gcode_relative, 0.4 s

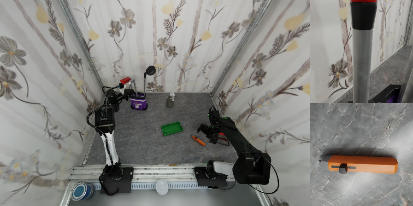R 214 -294 108, 8 10 -99, -67 -73 -13, 96. L 581 251 210, 60 -80 1, -80 -60 1, 12. Camera -112 73 897, 63 -2 -78, -1 -100 1

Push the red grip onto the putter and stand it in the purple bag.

T1 G91 G1 X-2.3 Y-1.2 Z-40.3 A0.0 B0.1 C-0.4 S97.0
T2 G91 G1 X0.1 Y0.1 Z-3.8 A0.0 B0.0 C0.0 S0.0
